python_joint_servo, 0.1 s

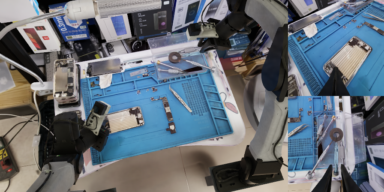R joints -7 124 100 -66 -27 -96, 423 -223 69, 6 47 -88, 100 -5 4, 22. L joints -8 70 10 12 27 23, 239 146 16, 53 -52 -67, -68 -74 4, 0. Camera 8 65 780, 36 -7 -93, -20 -98 0
right.servo_j([-0.129, 2.158, 1.745, -1.147, -0.478, -1.670])
right.gripper.move(0.022)
left.servo_j([-0.142, 1.217, 0.172, 0.210, 0.466, 0.402])
left.gripper.move(0.000)

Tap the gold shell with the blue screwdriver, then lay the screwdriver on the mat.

right.servo_j([-0.124, 2.155, 1.714, -1.102, -0.469, -1.644])
left.servo_j([-0.141, 1.221, 0.168, 0.181, 0.465, 0.407])
